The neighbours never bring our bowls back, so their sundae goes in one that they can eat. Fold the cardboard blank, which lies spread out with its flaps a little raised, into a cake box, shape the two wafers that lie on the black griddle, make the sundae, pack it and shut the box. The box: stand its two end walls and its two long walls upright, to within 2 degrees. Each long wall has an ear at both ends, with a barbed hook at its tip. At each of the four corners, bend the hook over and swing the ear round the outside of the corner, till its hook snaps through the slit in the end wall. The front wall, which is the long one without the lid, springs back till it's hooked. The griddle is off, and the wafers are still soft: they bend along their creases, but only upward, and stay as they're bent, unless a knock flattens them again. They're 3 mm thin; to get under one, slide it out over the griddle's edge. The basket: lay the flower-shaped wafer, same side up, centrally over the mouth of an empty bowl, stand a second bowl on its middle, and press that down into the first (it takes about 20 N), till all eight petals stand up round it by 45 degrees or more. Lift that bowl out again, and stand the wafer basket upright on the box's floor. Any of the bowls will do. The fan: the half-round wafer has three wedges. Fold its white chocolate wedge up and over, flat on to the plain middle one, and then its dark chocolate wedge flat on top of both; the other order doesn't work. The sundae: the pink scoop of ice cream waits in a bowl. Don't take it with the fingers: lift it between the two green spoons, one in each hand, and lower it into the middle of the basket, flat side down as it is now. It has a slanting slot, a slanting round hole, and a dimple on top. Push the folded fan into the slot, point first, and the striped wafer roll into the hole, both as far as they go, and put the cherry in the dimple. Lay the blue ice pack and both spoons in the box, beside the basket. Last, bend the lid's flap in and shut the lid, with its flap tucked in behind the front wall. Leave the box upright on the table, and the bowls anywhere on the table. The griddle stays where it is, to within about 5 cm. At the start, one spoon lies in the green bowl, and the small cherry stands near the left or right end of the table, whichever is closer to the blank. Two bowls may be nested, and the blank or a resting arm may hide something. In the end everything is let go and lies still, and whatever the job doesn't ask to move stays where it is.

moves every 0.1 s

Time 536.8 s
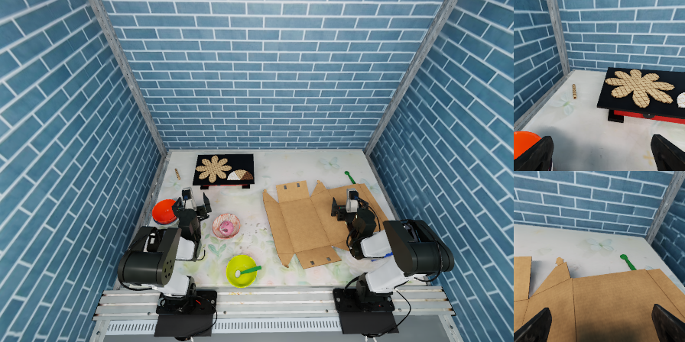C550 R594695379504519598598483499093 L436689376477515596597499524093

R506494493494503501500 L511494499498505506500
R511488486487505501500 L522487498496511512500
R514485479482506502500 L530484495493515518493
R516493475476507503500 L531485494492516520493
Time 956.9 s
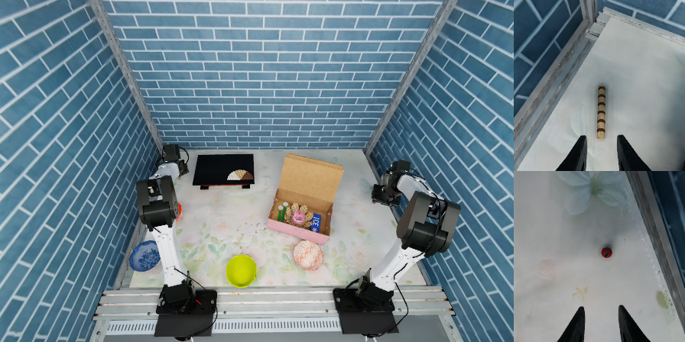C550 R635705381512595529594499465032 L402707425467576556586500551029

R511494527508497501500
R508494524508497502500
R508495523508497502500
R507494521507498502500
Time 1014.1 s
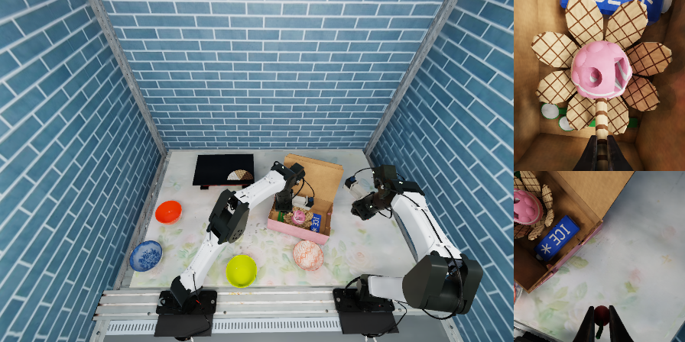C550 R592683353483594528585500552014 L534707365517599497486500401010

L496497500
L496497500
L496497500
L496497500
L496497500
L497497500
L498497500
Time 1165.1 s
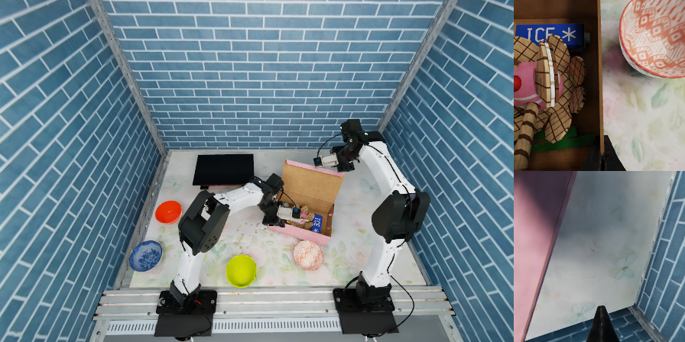C550 R582672399492593536485463592000 L530706348552584481470497405002

R507488498503503500500
R507488498503503500500
R507488497502502500500
R507488497502502500500
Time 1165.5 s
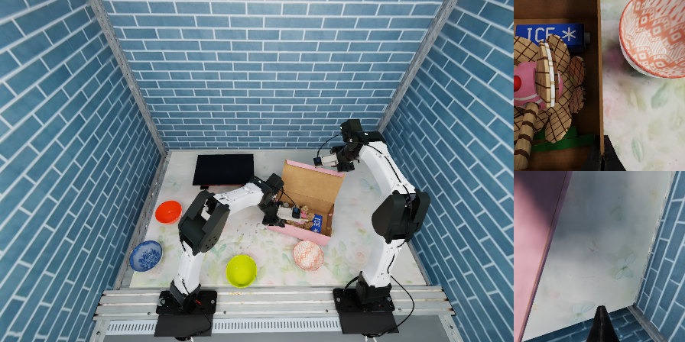C550 R582672399492593536485463592000 L530706348552584481470497405002

R507488497502502500500
R507488497502502500500
R507488497502502500500
R507488497502502500500
R506488497502502500500
R505490497
R504493498
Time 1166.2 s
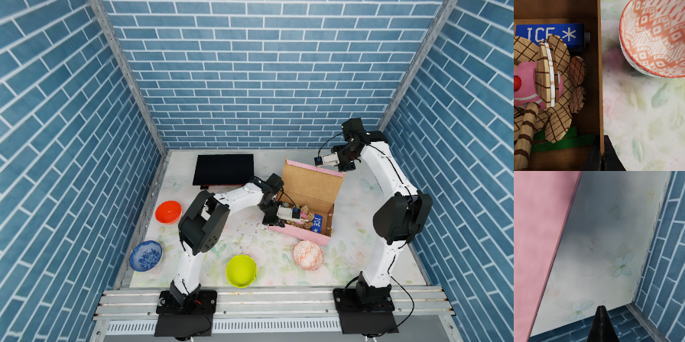C550 R582670398492592538485461591000 L530706348551584481470497405002

R503496500
R503498500
R503498500
R503498500
R503498500
R503498500
R503498500
R503498500
R503498500
R501497493 L501500499499499501499
R498496486500502501500
R495496479
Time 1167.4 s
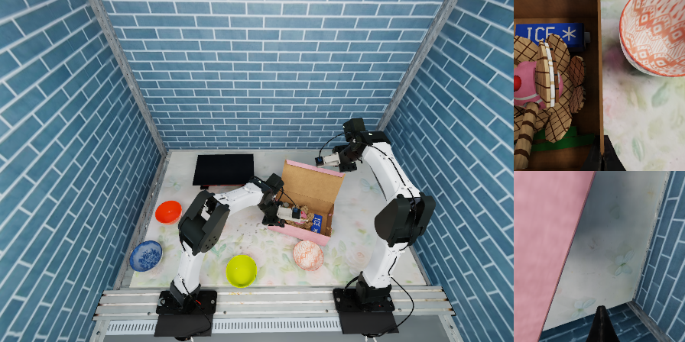C550 R583669397492592538486461591000 L530706349551584481470497405002

R492497476
R490499473
R486501471 L499499501
R484502470
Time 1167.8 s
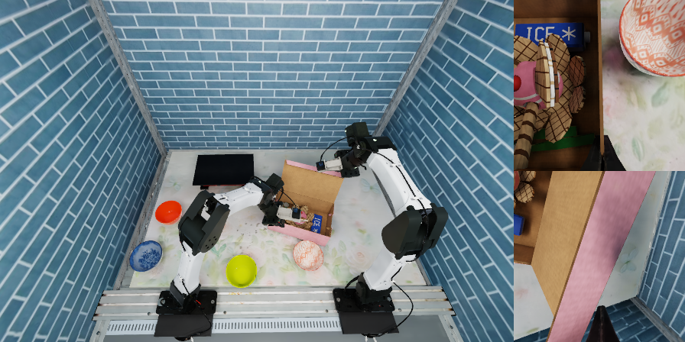C550 R582666388493592539488460591000 L530706348551584481470497405002

R485502470
R484507467497500500500
R484511464495499500500
R483515462494499500500
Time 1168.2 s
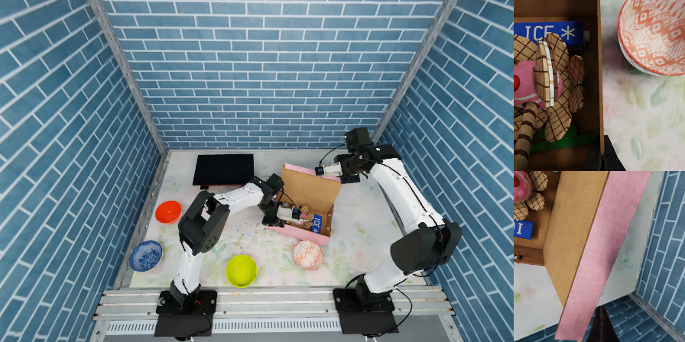C550 R578662381493589545489455588000 L529706348550584481470497405002

R483518461493499500500
R483521460492498500500
R483524460492498500500
R487523470491498501500 L501500502
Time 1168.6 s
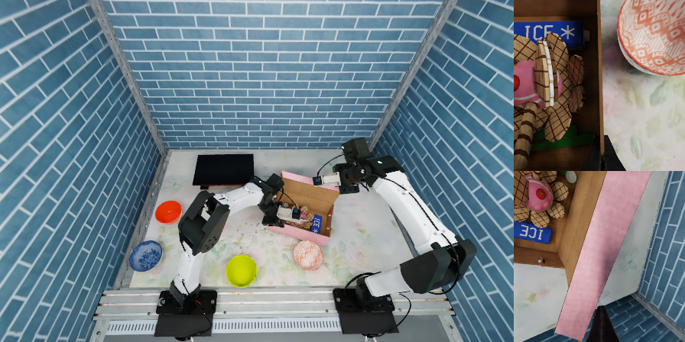C550 R574663369493588546488453588000 L529706348550585481470497405002

R491522480491498500500 L501500502
R494520489491499500500 L501500502500499499521
R494520490491498500500 L501500501500500499521
R494518491492498500500 L504499503502502497515
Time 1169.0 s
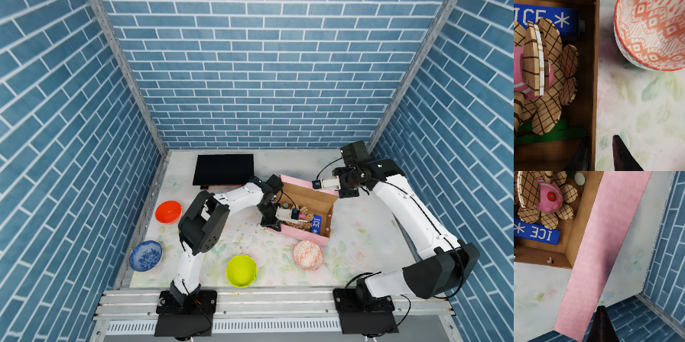C550 R574664367493589544489455589000 L527707346546586479475490404022

R494517493493498500500 L511497508506504493500
R494517493493498500500 L511497509507505493500
R494517493493497500500 L511497509507506492500
R494517493493497500500 L511497509507506492500
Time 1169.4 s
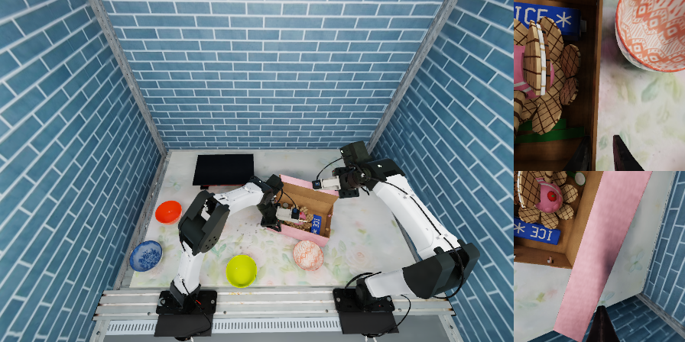C550 R574664367493590544489455589000 L527707346546586479476489404022

R494517493493497500500 L511497509507506492500
R494517493493497500500 L506483511508506492500
R494517493493497500500 L501469514509506491500
R494515494494498500500 L502469515510506490500
R495510497495498500500 L500462518511507489500
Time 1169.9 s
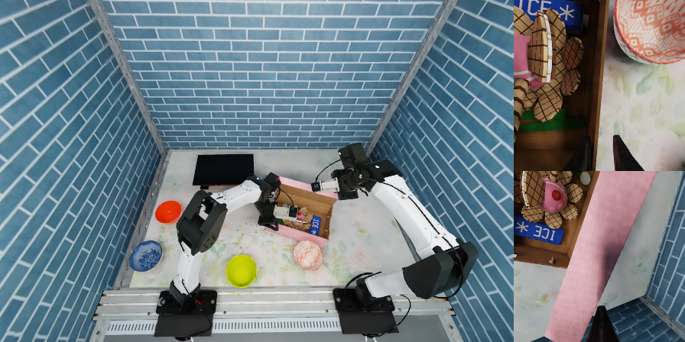C550 R573666366493591542488458590000 L523705347543587477479485403022

R496507498497499500500 L499457518513508487500
R497506499497499500500 L492456521514509487507
R498505499 L484457523515510486507
R498505499 L485461523515511486500
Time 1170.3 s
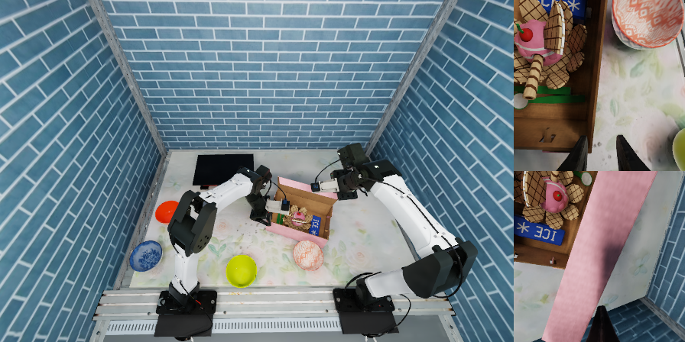C550 R573666366493591541488458590000 L514697349543588478481485403028

R497505500 L483465523515511486506
R497505500 L486467521515512486506
R498505500 L488468520516512486500
R498505500 L497470518516512486500
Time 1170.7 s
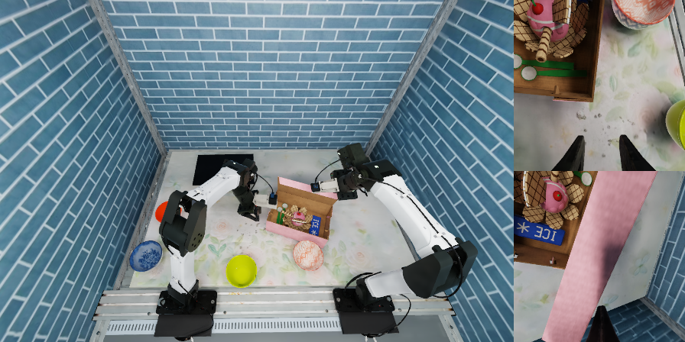C550 R573666366493591541488458590000 L503693352543588478481485403034

R498505500 L501473517516512486506
R498505500 L503476517515512486506
R498505499 L502478519515511486500
R498504500 L503479520515511486500
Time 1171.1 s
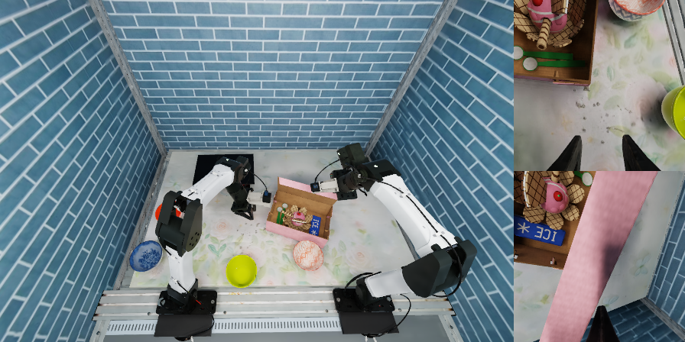C550 R573667366493591540488459590000 L499691353542588478480485403039

R498503499 L506480519515511486500
R498502499 L509480518515511486500
R498502499 L509481518514510487500
R498502499 L509482518514510487500
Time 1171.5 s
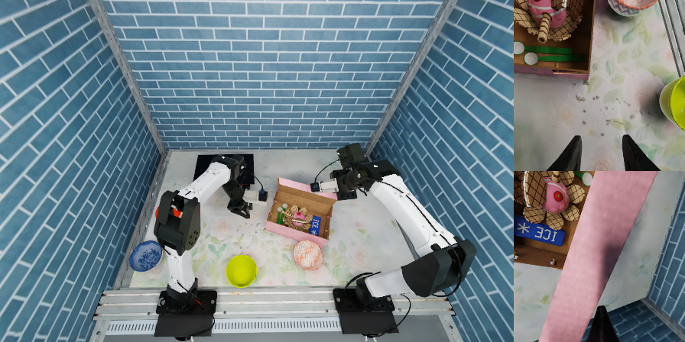C550 R573667366493591540488459590000 L495689354542588477478485404039

R498502499 L509483519514509487500
R498502499 L511485518514509487500
R498502499 L514486517514509487500
R499502499 L516486517515509487500
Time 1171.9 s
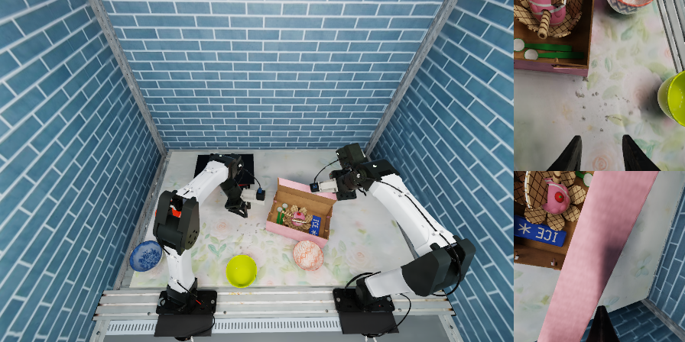C550 R573667366493592540487460591000 L493689354542587477478485404039

L517486518515509487500
L517486518515509487500
L517486518515509487500
L517486518515509487500
L517486518515509487500
L517486518515508487500
L516488517514508488500
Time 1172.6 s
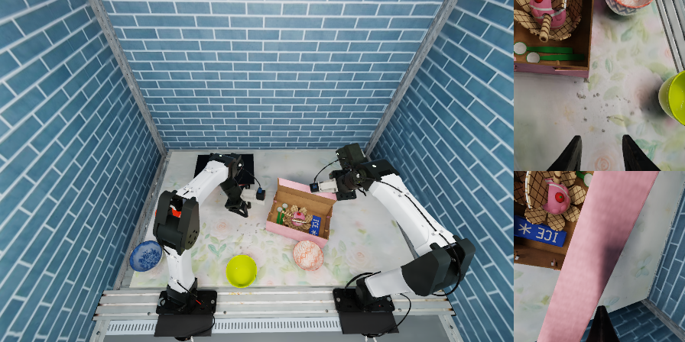C550 R572668366493592539487460591000 L494688354543587477476486404039

L515489516513507488500
L515489516513507489500
L515489516513507489500
L514489516513507489500
L514489516513507489500
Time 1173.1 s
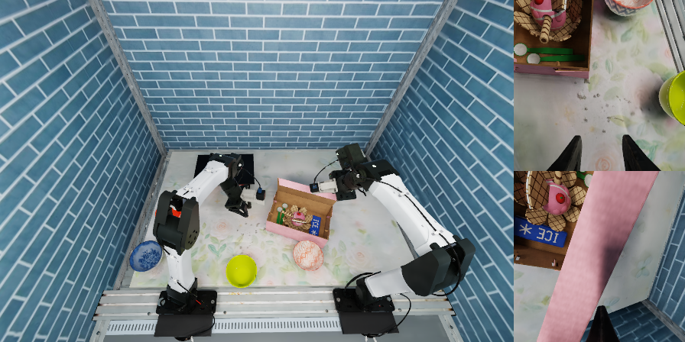C550 R572668365492592539487460591000 L494688354543587477476487404039

L514489516513507489500
L514489516513506489500
L514489516513506489500
L514489516513506489500
L514489516513506489500
L514489516513506489500
L514489516512506489500
L514489515512506489500
L514489515512506489500
L514489515512506489500
R496503493 L514489515512506489500
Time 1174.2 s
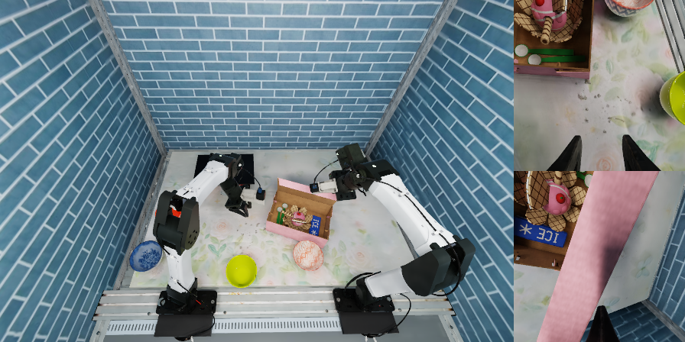C550 R572668365492592539487460591000 L494688354544587477475487404039

R491506485 L514489516513506490500
R487510479 L513489516513506490500
R486508478 L513489516513506490500
R489511481504503500500 L513489516513506490500
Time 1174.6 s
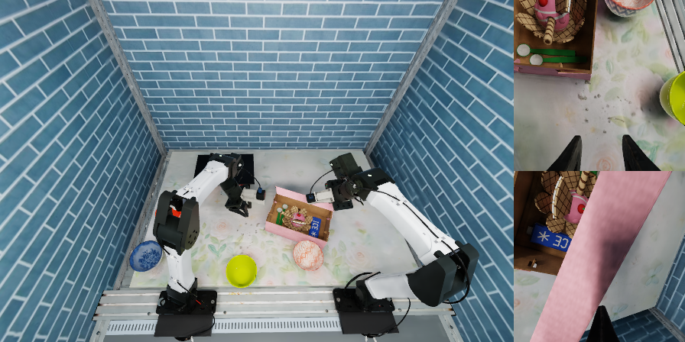C550 R568673357491593535484464592000 L494688354544587477475487404039

R492514484505504500500 L513489516512506490500
R493518487505504500500 L513489516512506490500
R494520489505504500500 L513490514512506490500
R495521491505504500500 L511491513511505491500
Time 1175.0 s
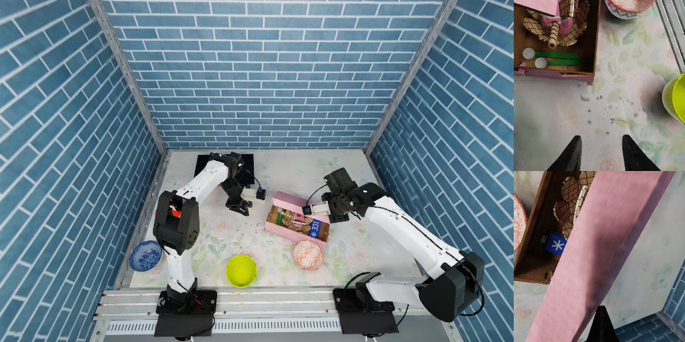C550 R566680351491593536484463592000 L495687355545586478474489404039

R494523489504504500500 L511492513510505492500
R494523490504504500500 L510492512510505492500
R495523492503504500500 L510493512510505492500
R496521494503504500500 L510493512510505492500
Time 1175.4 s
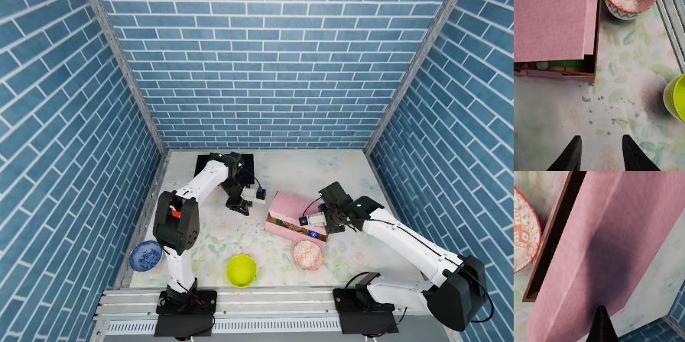C550 R564689345492592537485462591000 L495687355546586479474490404039

R496520495503503500500 L510493512510504492500
R497519496502503500500 L510493511509504492500
R497518496502503500500 L510493511509504493500
R498512498 L509493511509504493500
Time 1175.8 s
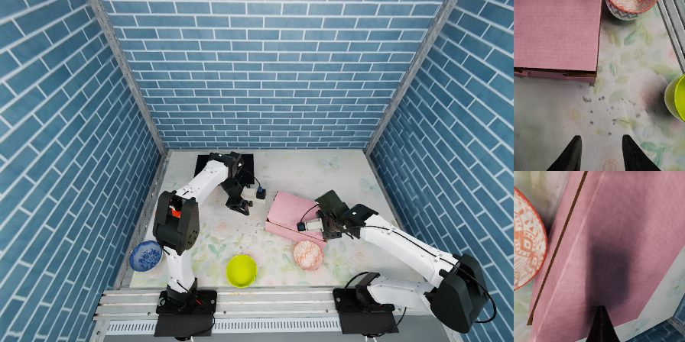C550 R563695344492592539486460591000 L495687356546586479473491404039

R498512499 L509493511509504493500
R499514499499501500500 L509493511509504493500
R499517499 L509493511509504493500
R499519498497501498500 L509493511509504493500
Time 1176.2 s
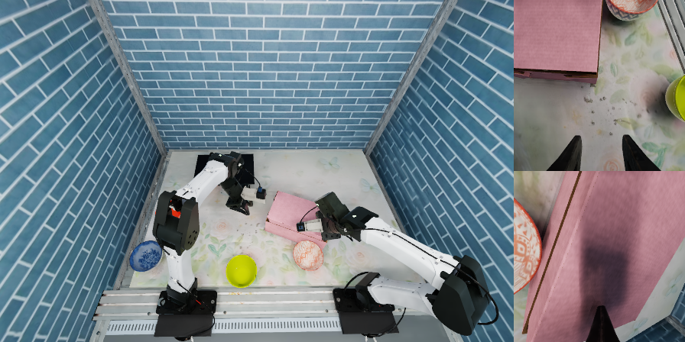C550 R563696345491590542487457589000 L496687356547586480473493404039

R501522496496501498500 L508494510508504494500
R502524494495501497500 L506495507506503495500
R502523492494501497500 L504498505504502497500
R503524491494500497500 L503499503502501498500
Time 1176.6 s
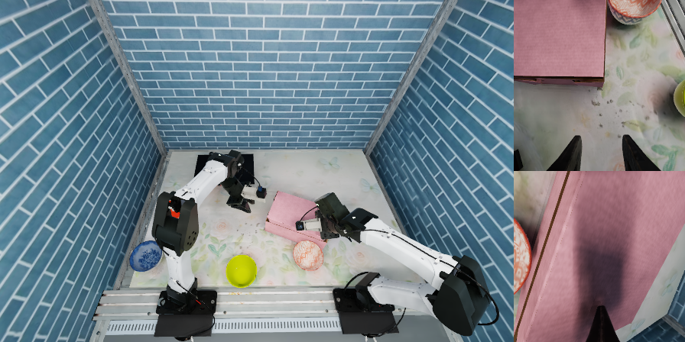C550 R562696346490588546488453588000 L497686358550585483470498405039

R503525489494500498500 L502499503
R504525488493500497500 L502499502
R505525486492500496500 L501499502
R506525485490500496500 L501499502
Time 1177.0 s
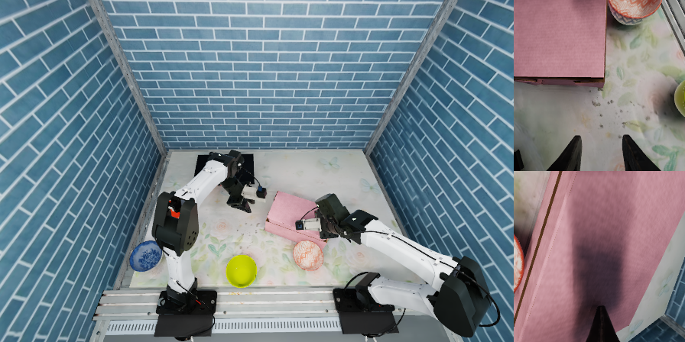C550 R561696347488587548489451586000 L497686358550585483470499405039

R506525485490500495500 L501499502
R506525484490500495500 L501499502
R506525484490500495500 L501499502
R506525484490500495500 L501499502
R506525484490500495500 L501500502
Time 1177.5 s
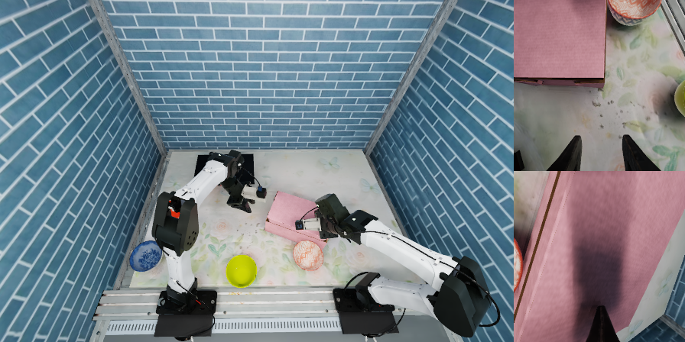C550 R561696348488587549489450586000 L497685358550585483470499405039

R507525484490500495500 L501500502
R507525484489500495500
R507525483489500495500
R507525483489500495500
R508528479488500495500
R509531476487500495500
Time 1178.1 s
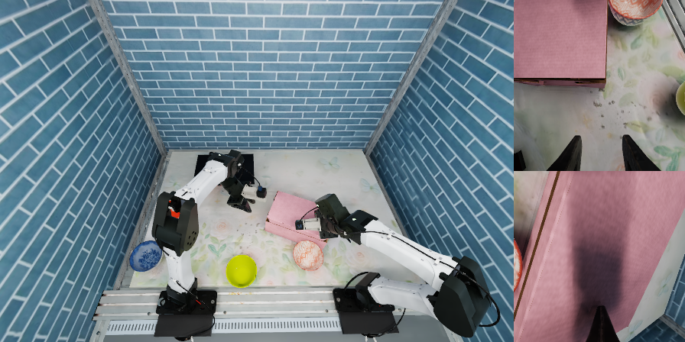C550 R561696348487586549490450586000 L498685358551585484470500405039

R506521482491500497500
R504511489494500499500
R503507492496500499500
R503505495497500499500
R504503494496500498500
R504500493495500498500
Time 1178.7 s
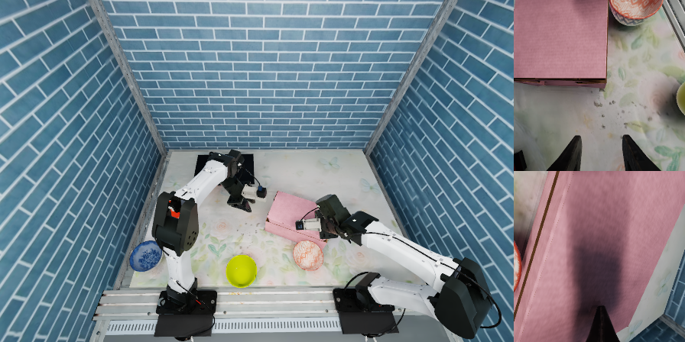C550 R561696348487586550490449586000 L498685358551585484470500405039

R504496492495500498500
R504492493495500498500
R503488495497500498500
R502485498
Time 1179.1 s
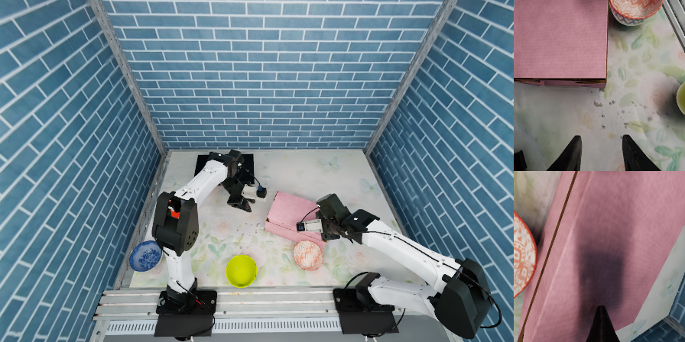C550 R562696345488589544488455588000 L498685358551585484470500405039

R501485502
R500486505
R497485510505501502500
R495484513506501502500
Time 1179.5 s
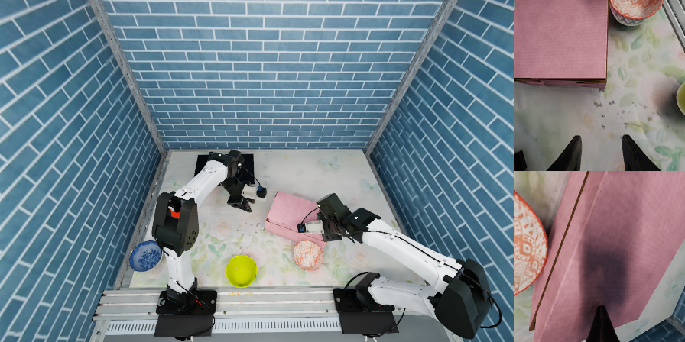C550 R563695343490590542487457590000 L498685358551585484470500405039

R494483515507501502500
R494483515507501502500
R494483515507501502500
R494483515507501503500
R494483515507501503500
R494483515507501503500
R493483515507501503500
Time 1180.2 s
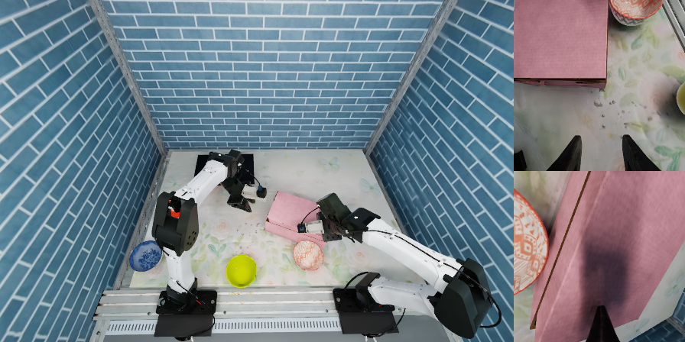C550 R563695343490591541487458590000 L498685358551585484470500405039

R493483515507501503500
R494485514507501503500
R496487512506501502500
R496488512506501502500
R495488512506501502500
R495488512506501502500
R496488512506501502500
R496487512506502502500
R496487512506502502500
R496487512506502502500
R496487512506502502500
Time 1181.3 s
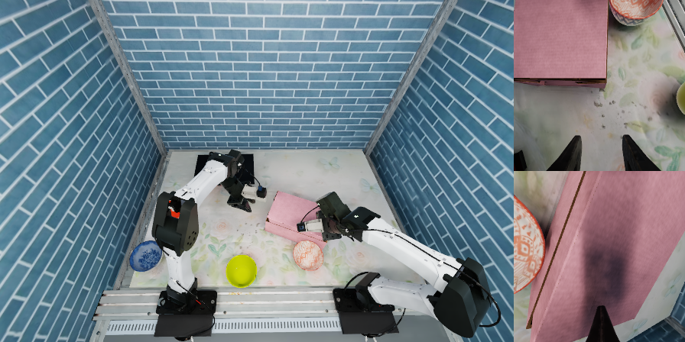C550 R562694344490590542487457589000 L498685358551585484470500405039

R496487512506502502500
R497489511506502502500
R498493508505501502500
R499496505503501501500
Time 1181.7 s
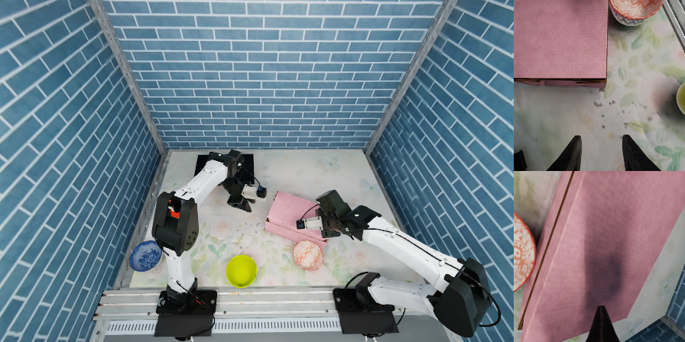C550 R561692346488589544488454588000 L498685358551585484470500405039

R500497504
R500498504
R500498504
R500498504
R500498504 L505498494508504500494
R500498503 L510495488515509501494
R501498503 L513494481522512501490
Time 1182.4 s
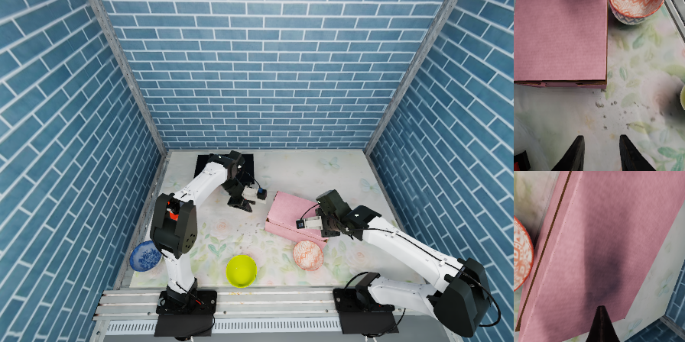C550 R561692346487588545488454588000 L499685356551585487467505406033

R501499502 L516493478526514501493
R501499502 L516496481528513500490
R501499502 L515500487529512500493
R501499501 L515504490530511499489
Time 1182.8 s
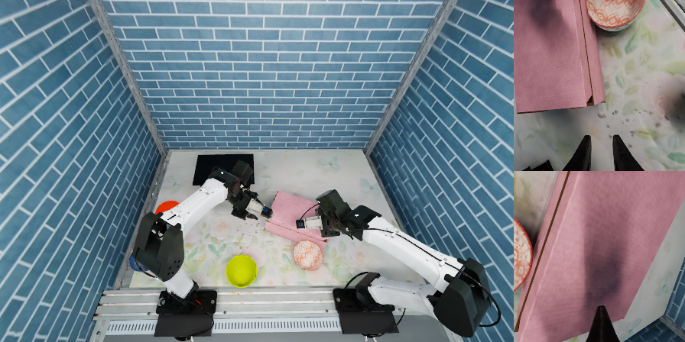C550 R561692346487588545488453588000 L504684347551586499454527416020

L515505492530510498492
R501499501 L516506493531508496491
R501499501 L518504495532507495494
R501499501 L519505495532506493494
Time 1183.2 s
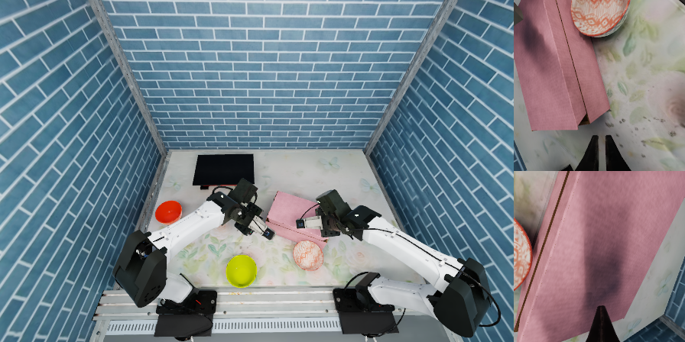C550 R561692346488588546488453588000 L508688339554583514445547431006

L520504496532506491500
L521506497532505488496
L522506497532504486500
L522508503528502487500
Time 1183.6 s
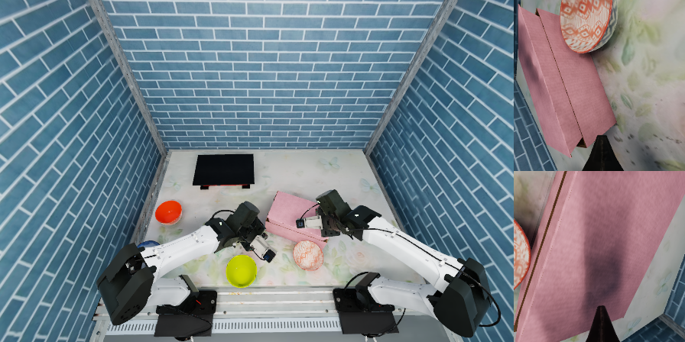C550 R561692347488588546488453587000 L512696332562574526443565449000

L521505510524500488500
L518497516519498490500
L515493521514498491500
L512492522510498493500
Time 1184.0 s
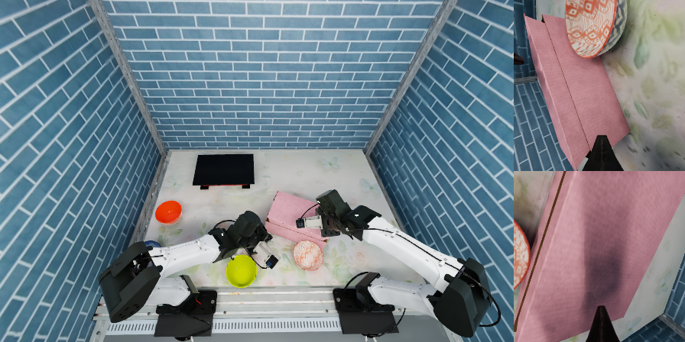C550 R561692347488588546489453587000 L516698334567566534448575459000

L510494521508498495500
L508496518506498496500
L508495516506499496500
L509494516506499496500
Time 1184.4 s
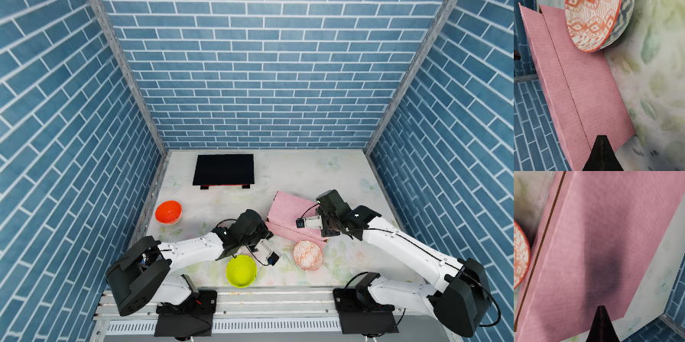C550 R561692347488588546489453587000 L517700338567565536448576460000

L509493515505499495500
L508492512505499496500
L507491510505499496500
L504492508504499497500
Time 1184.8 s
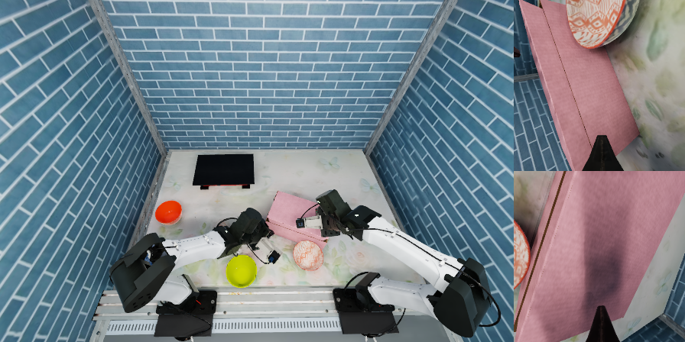C550 R561692347488588546489453587000 L518700339568564537449577460000

L502494507504498497500
L502494507503498498500
L502495506503498498500
L502495506503498498500
L502495506503498498500
L502495506503498498500
L502495506503498498500
L502495506503498498500
L502496506503498498500
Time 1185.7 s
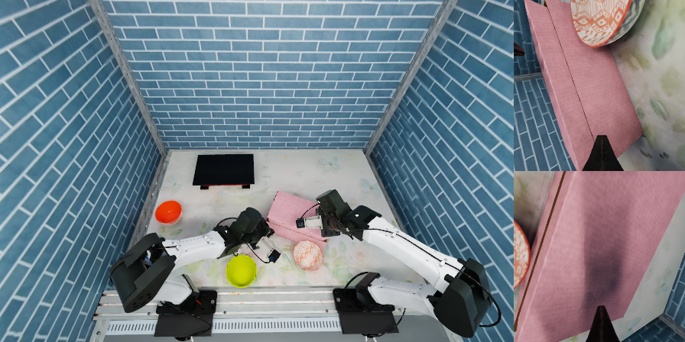C550 R561692347488588546489453587000 L519699340568562538451578462000

L501498504
L500499502
hold
L499502500
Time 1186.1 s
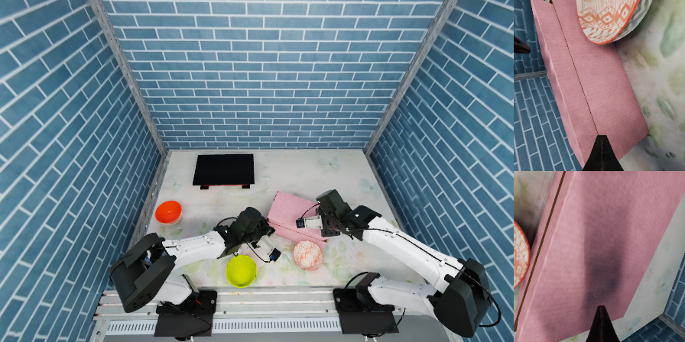C550 R561692347488588546489453587000 L519698341569561540452579462000

L499502500
L499502500
L499502500
L499502500
L499502500
L499502500
L499502499
L499502499
L499502499
L499502499
L499502499
L499502499
L499502499
R502508499499500499500 L500503501
R503516498499501498500 L500504504
R503519498498501497500 L500504506
R504522497497501497500 L501502507
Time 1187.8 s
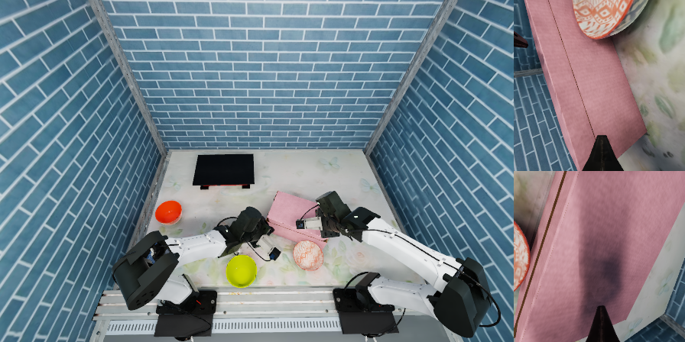C550 R561694347488588546489453587000 L518700342567562541452578461000

R503519498498500497500 L503499507
R502519498498500498500 L504497507
R503518498498500498500 L505495505501502498500
R502517499498500498500 L506492503502503498500
